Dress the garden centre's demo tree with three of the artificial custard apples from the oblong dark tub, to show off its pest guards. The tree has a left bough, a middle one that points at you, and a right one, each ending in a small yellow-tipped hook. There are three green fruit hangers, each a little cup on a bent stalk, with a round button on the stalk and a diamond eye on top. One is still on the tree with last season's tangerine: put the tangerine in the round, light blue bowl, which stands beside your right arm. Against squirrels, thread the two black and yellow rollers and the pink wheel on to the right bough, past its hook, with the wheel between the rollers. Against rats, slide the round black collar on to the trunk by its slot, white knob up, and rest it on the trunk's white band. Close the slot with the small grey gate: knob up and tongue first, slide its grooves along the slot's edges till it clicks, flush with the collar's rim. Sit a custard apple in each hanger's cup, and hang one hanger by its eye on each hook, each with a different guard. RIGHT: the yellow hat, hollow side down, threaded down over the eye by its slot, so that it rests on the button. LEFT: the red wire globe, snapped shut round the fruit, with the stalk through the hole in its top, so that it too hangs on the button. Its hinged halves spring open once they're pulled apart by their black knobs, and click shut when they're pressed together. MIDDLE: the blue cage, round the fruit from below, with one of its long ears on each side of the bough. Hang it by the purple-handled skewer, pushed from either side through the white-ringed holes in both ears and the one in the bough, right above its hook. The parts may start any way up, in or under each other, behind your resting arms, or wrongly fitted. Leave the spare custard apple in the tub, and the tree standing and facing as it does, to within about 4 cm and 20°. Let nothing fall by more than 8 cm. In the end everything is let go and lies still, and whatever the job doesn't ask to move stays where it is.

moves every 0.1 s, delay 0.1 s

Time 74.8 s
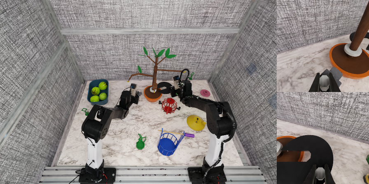C550 R561693423471546584594498534015 L496691411540527587591499458014

R493487511 L499497500
R495486509502501502490 L499497500
R497486507 L499497500
R498486505 L499497500
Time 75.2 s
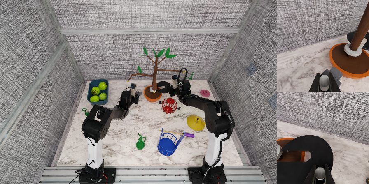C550 R559693425471547584594498534015 L496691411540527587591499458014

R498486505503500501490 L499497500
R498486506503500501490 L499497500
R498487505 L500497500
R498489504 L500497500
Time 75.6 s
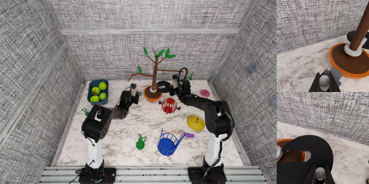C550 R559693425471546584594498533015 L496691411540527587591499458014

R499489504 L500498500
R499490504 L499498500
R499490504 L500497500
R499490504 L500497500
R499490504 L500497500
R499490503 L500498500
R499491503 L500498500
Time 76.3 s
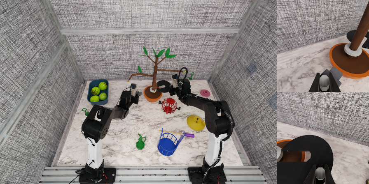C550 R559691426471545584594498533015 L496691411540527587591499458014

R499494501 L500497500
R499495501 L500497500
R499495501 L500497500
R499495501 L500498500
R499495501 L500497500
R499496501 L500497500
R499496500 L500498500
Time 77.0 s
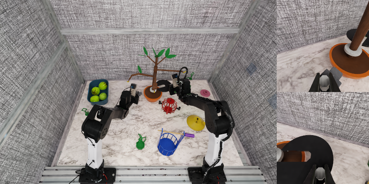C550 R559691426471545585594498533015 L496691411540527587591499458014

R499497500 L500497500
R500497500 L500497500
R500497500 L500498500
R500497500 L500498500
R497497499 L500497500
R494497498 L500497500
R491497497 L500497500
R492497497 L500497500
R493497497 L500497500
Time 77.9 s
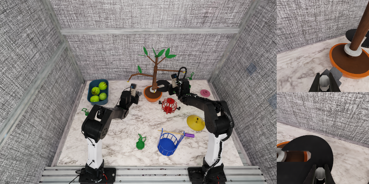C550 R556691425470545584594498534015 L496691411540527587591499458014

R495497497 L500497500
R495497497 L500497500
R495497496 L500497500
R494497496 L500497500
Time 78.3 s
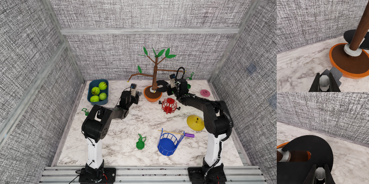C550 R554691425470545584594498535015 L496691411540527587591499458014

R494497495500502501490 L500498500
R495497495 L500498500
R495496495 L500498500
R500500500500500500490 L500498500
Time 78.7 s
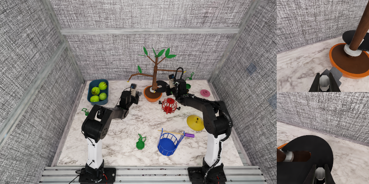C550 R553691424470545584594499534015 L496691411540527587591499458014

L500497500
L500498500
L500498500
R497499498 L500498500
R494499497 L500498500
R493499496501500500490 L500498500
R491499494 L500498500
R488499493 L500498500
R487499492501501500490 L500498500
R500500500500500500490
L500498500
